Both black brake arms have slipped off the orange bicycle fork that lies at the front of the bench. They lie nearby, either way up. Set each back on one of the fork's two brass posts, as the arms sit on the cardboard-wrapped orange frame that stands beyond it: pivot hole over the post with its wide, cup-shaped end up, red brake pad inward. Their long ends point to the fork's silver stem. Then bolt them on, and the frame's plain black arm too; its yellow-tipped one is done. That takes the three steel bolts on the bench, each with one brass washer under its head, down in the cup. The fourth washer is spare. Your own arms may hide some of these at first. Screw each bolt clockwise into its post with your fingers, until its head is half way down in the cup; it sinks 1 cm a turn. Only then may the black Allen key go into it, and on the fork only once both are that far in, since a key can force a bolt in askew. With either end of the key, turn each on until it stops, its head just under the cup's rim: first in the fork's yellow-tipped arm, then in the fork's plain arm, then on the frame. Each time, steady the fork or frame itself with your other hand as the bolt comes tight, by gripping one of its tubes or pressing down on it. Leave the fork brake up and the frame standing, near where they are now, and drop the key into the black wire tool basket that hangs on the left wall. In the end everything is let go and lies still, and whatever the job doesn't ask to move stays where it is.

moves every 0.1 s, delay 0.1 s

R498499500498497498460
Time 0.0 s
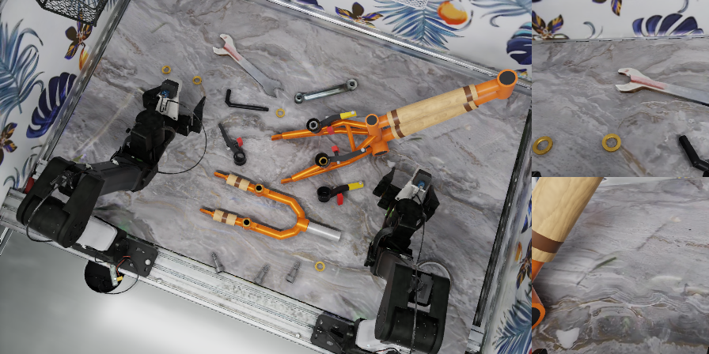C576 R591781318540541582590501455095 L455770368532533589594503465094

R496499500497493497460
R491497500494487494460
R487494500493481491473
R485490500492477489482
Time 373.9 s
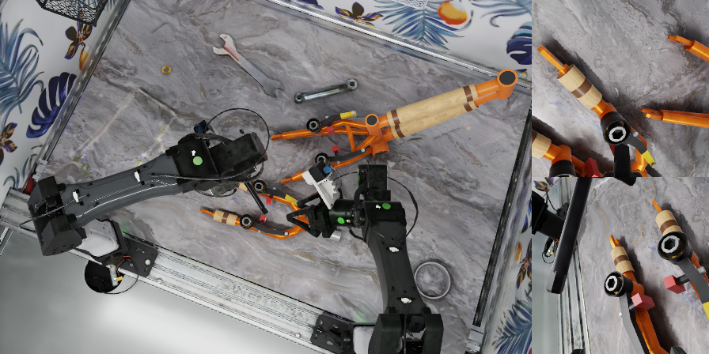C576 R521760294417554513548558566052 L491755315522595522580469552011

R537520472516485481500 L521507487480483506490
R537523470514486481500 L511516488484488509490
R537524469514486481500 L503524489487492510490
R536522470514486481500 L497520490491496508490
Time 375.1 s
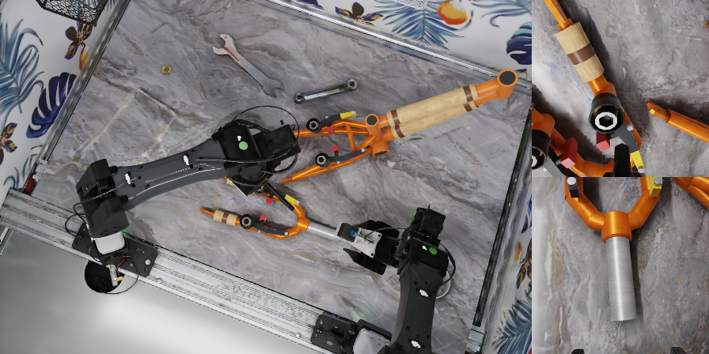C576 R552774281446578531538490592052 L499761314511599506570488570011

R496512495499496499500 L499502495497500502490
R493512496497498500500 L499502495
R492512496496498501500 L499501496
R490511495495498501500 L499501496
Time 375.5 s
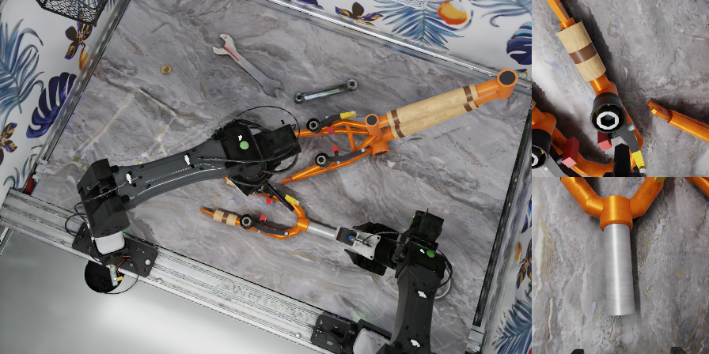C576 R553777281448579533536485592052 L499761314510599506570489570011

R491511495494499502500 L499501496
R491513494494500502500 L500501496
R492511493493500503500 L500501496
R493510492493500503500 L500501496
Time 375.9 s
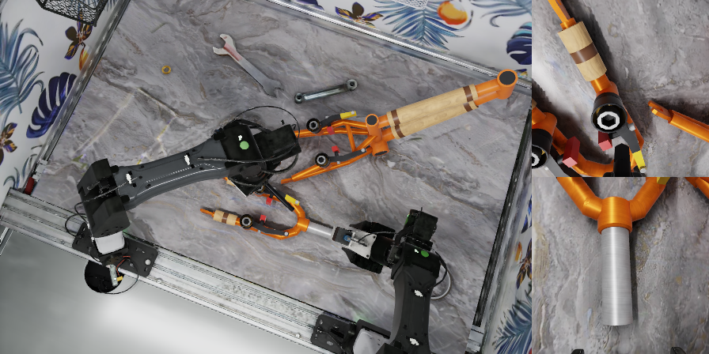C576 R551779282449579534534482592052 L499761314510599505570489570011

R494507492493500503500 L500501496
R493507491492500503500 L500501496
R493507490492500503500 L499501497
R493507490492500503500 L499500498
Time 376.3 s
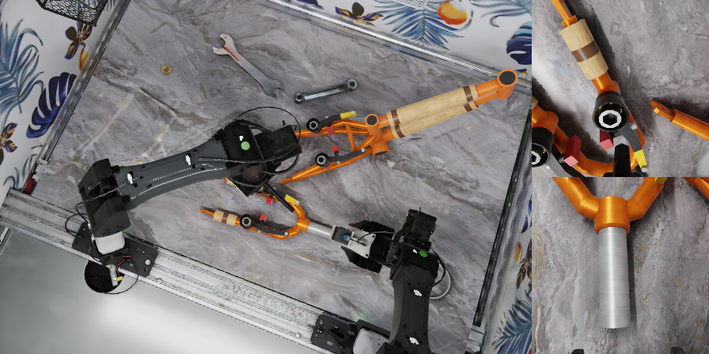C576 R551780283449579535534481592052 L499762313509599504570490570011

R494507489492500503500
R494507489492500503500
R494507489492499503500
R494506489492499503500
R494506489492499503500
R494506489492499503500
R494506489492500503500
R494506489492500503500
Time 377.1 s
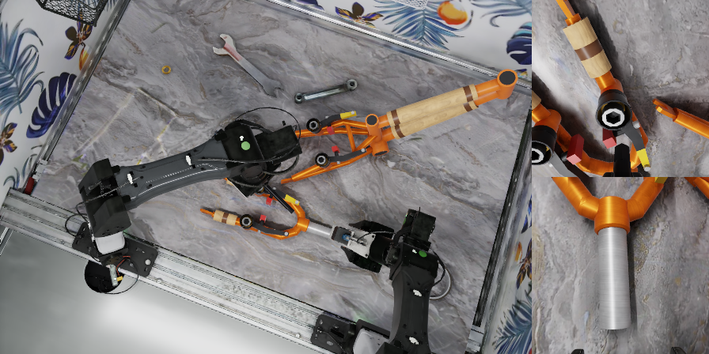C576 R551780283449579535534482592052 L499762312509600504571491570011

R494505490493499503500
R494505491493499503500
R494505491493499503500
R494504491493499503500
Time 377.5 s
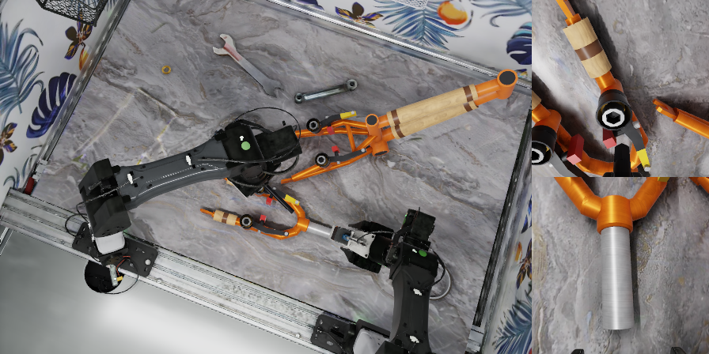C576 R551780282449579534535483592052 L499762312509600504571491570011

R495504491494500502500
R495503492494500502500
R495503492494499502500
R495503492494499502500
R495503492495500502500
R495503492495500502500
R495503492495500502500
R495503492495499502500
R495503492495499502500
R496503493495500502500
R496503494495500502500
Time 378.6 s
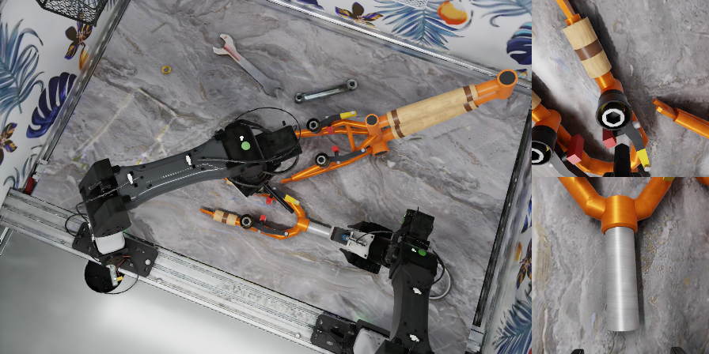C576 R551781282449579533534484593052 L499762312509600504571491570011

R496503494495500502500
R497503494496500502500
R497503494496500502500
R497503494496500502500
R497503494496500502500
R497503494496500502500
R497503494496500502500
R497502494496500502500
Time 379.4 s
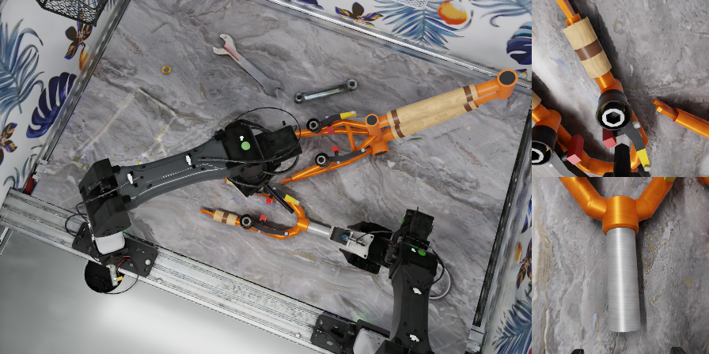C576 R550781282448579532535485593052 L499762312509600504571491570011

R498502495497500501500
R498501497
R499500498
R499500499
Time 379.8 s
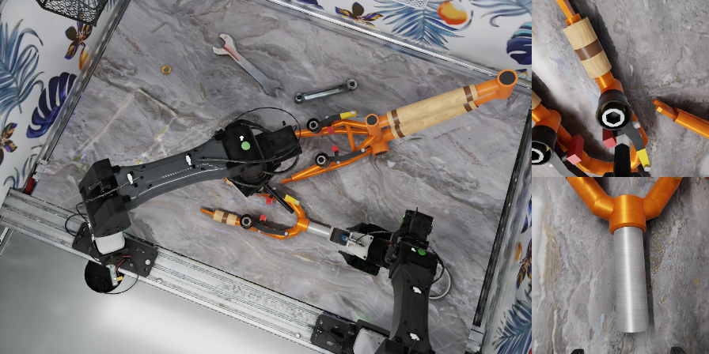C576 R550781280448580530535488593052 L499762312509600504571491570011

hold
R497503501
R495506502
R491513504499499500500
R490516507
R492514509
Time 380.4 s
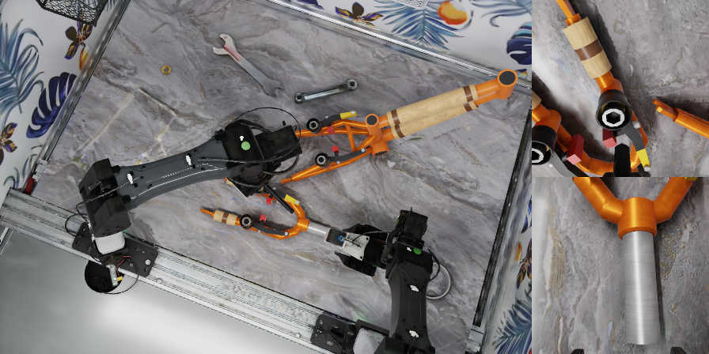C576 R547784280446580527534490594052 L499762312509600504571491570011

R495511511
R497508512503502499500
R496508510
R497507508
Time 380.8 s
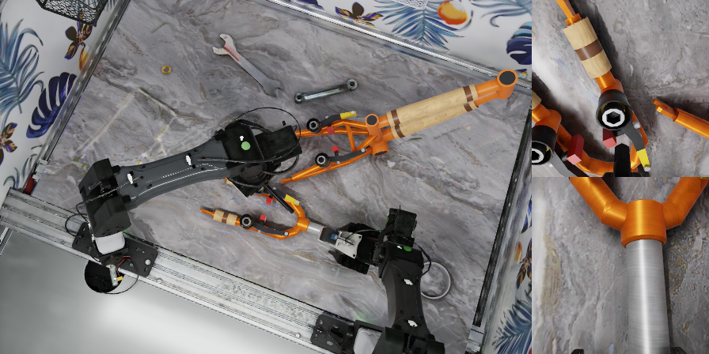C576 R545788281446580527533491594052 L499762312509600504571491570011

R497507507
R497507507
R497508507
R497506507
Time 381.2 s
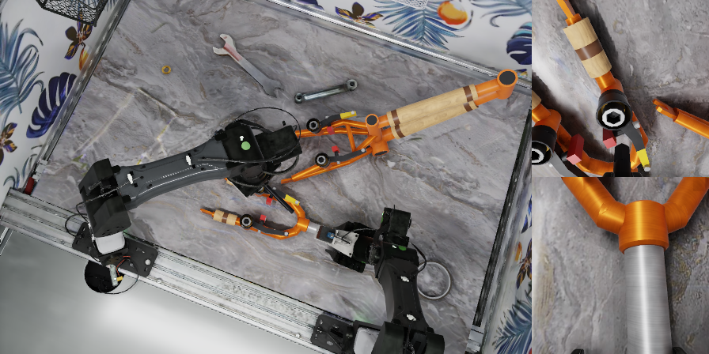C576 R543790282446580527534491594052 L499762312509600504571491570011

R499504506
R500501505
R501501504
R501501504
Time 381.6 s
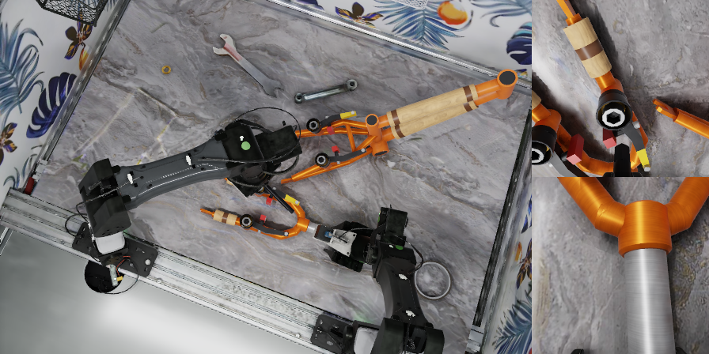C576 R543791282446580527534491593052 L499762312509600504571491570011

R501500504
R501500503
R501500503
R501500503
R501500503
R501500503
R500500503
R500500502
hold
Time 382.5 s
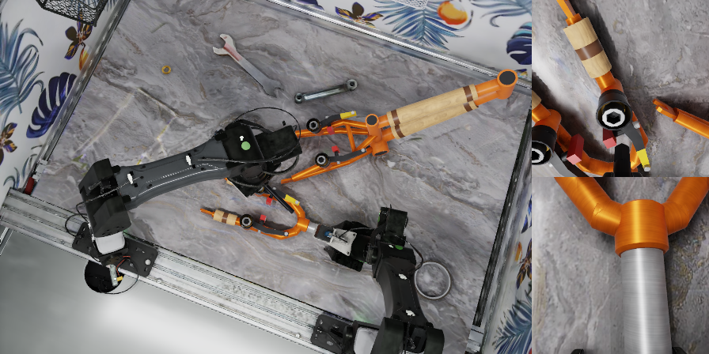C576 R543791283447580528534490593052 L499762312509600504571491570011

hold
R500500501500500500494
R500500501500500500494
R500500501500500500488
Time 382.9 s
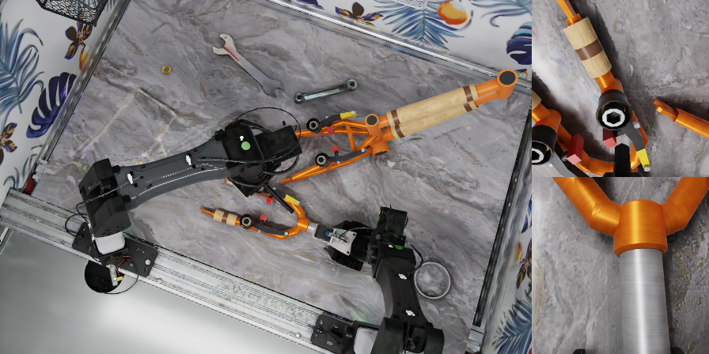C576 R543791283447580528534490593048 L499762312509600504571491570011

R500500501500500500488
R500500500500500500488
R499500498499500501488
R499500497498500501488
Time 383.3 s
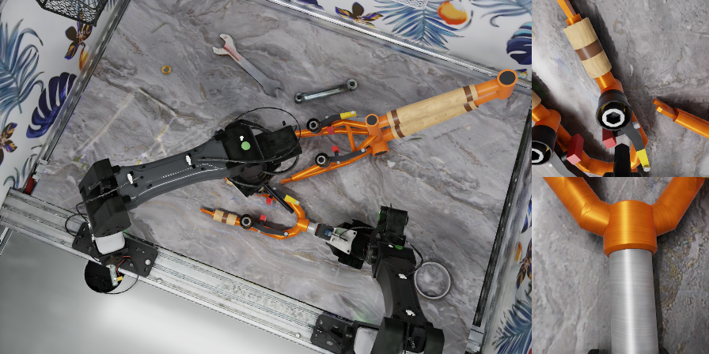C576 R543791285448580530534487593032 L499762312509600504571491570011

R498501495497500501488
R498501495497500501488
R498501495497500501494
R498501495497500501494
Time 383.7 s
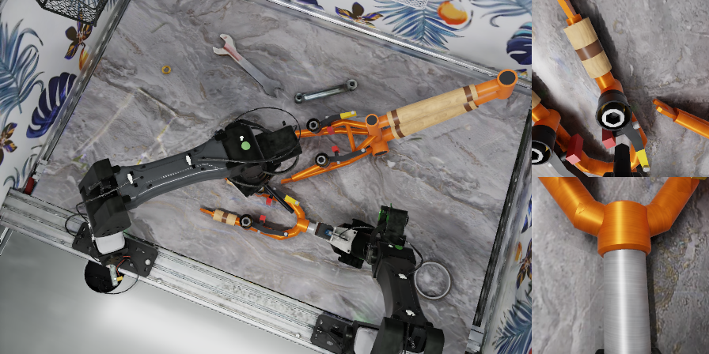C576 R543791285448579531534486593026 L499762312509600504571491570011

R498501495497500501494
R498501495497500501504
R498501495497500501500
R498501495497500501500
R498501495497500501500
R498501495497500501500
R498501495497500501500
R498501496
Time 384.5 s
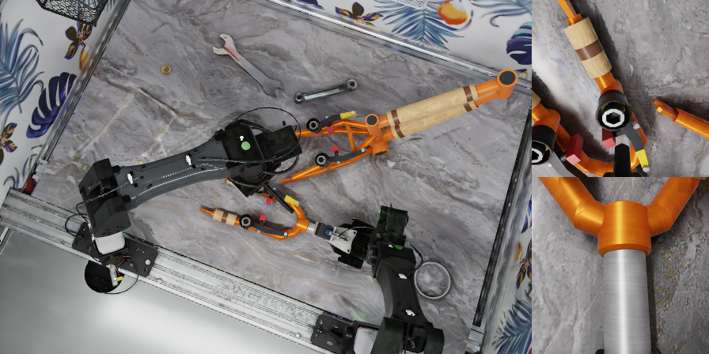C576 R543791285448580531535487593026 L499762312509600504571491570011

R499501496
R499501497
R500501497
R500501498
R499501497
R499501498
R500501498
R500501498
R500501498
R500501498
R500501498
R500501498 L500503500500501500490
R499501498 L500506500499502501490
R499501498 L500510500499503503490
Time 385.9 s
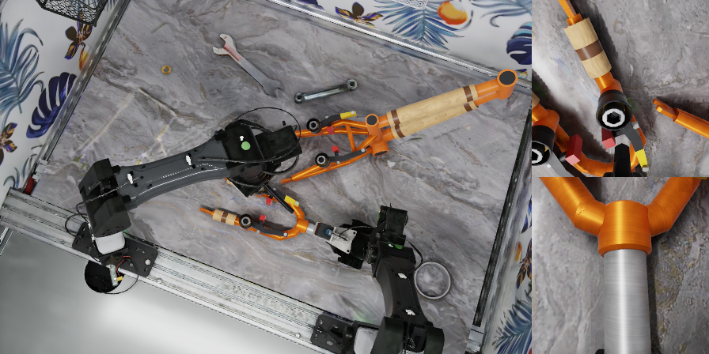C576 R543791284447580530535489593026 L499762312509600504571491570011

R500501498 L500513500498504504490
R500501498 L500513500498505504490
R500501498 L500510500499504503490
R500501498 L500508499499503502490
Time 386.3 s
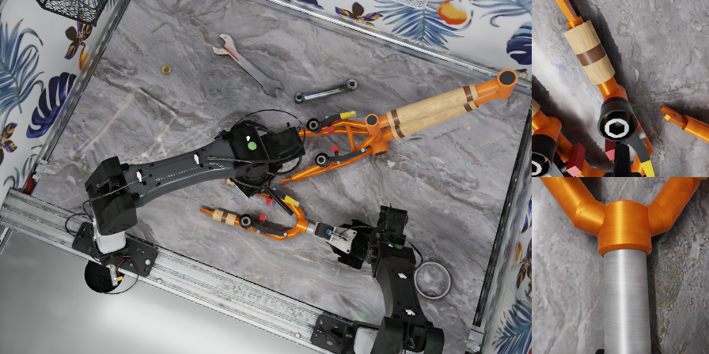C576 R543791284447580530535489593026 L499765312505600502573495569011

R500501498 L500508499499502502490
R499501498 L500509500499502503490
R500501498 L500508499499502502490
R500501498 L500505500
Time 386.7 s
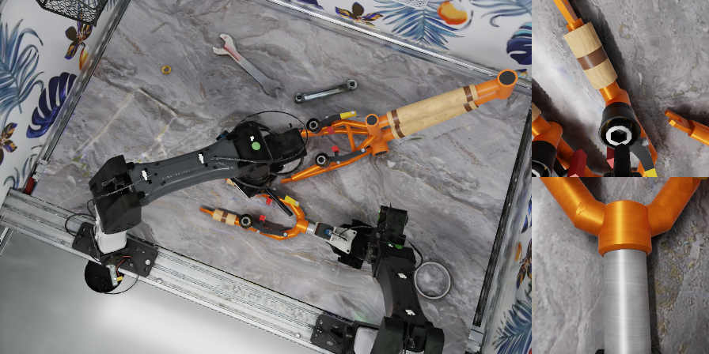C576 R543791284447580530535489593026 L499768312503600501573498568011

R500500498
R500501498
R500500498
R499501498
R499500498
R500501498
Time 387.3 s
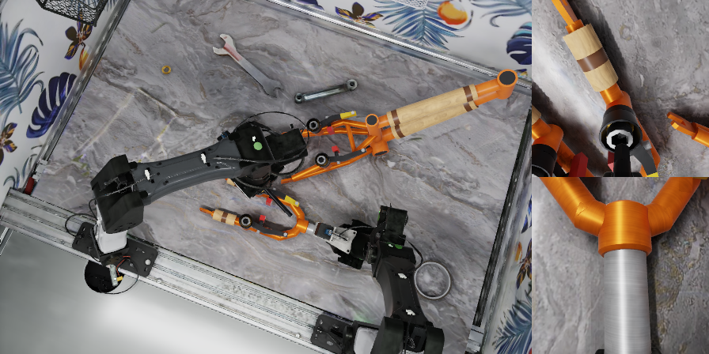C576 R543791284447580530535489593026 L499768312502600501574498567011

R500501498
R499500498
R499500498
R500501498
R500501498
R500501498 L499501499
R499501498 L499502499
R499501498 L499504499499500502490
R500500498 L498505500
R500501498 L498507499499499503490
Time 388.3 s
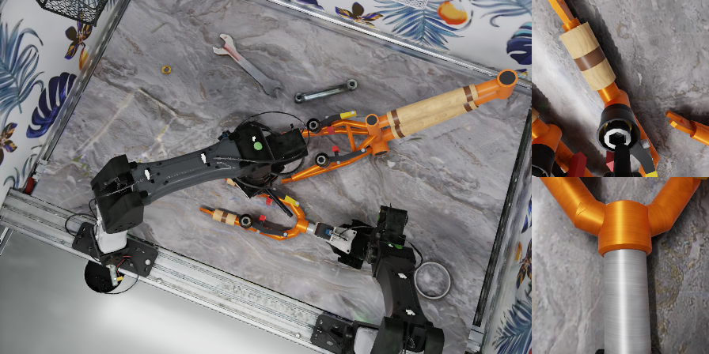C576 R543791284447580530535489593026 L500769312502600500575498567011

R499501498 L498507499
R499501498 L498506499
R500501498 L498507500499499503490
R500501498 L498508500499499503490
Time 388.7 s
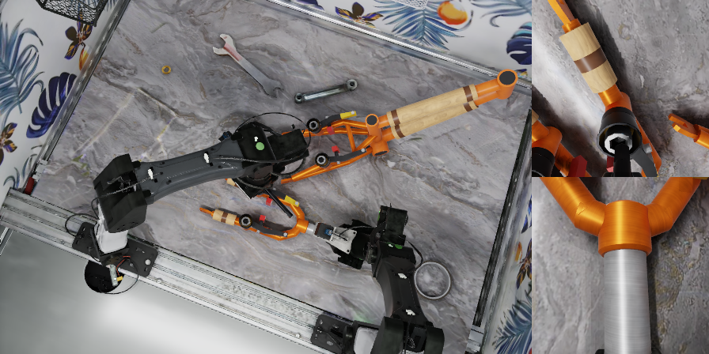C576 R543791284447580530535489593026 L500770312501600500575499567011

R499501498 L498509499499499503490
R499501498 L498507499
R500500498 L498507500
R500501498 L497508500
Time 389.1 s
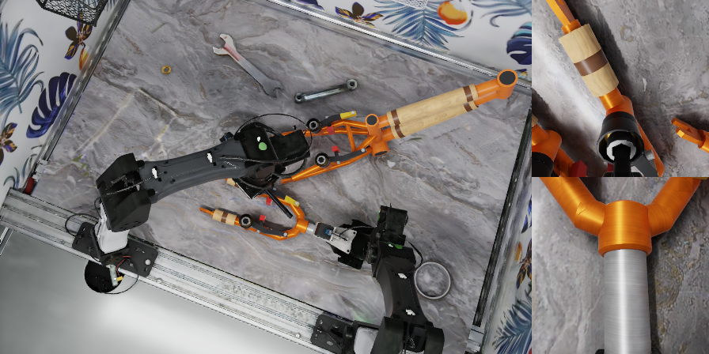C576 R543791284447580530535489593026 L500771312500600499575501567011

R499500498 L498509499
R499500498 L498507499
R500501498 L498505500
R500501498 L498505500
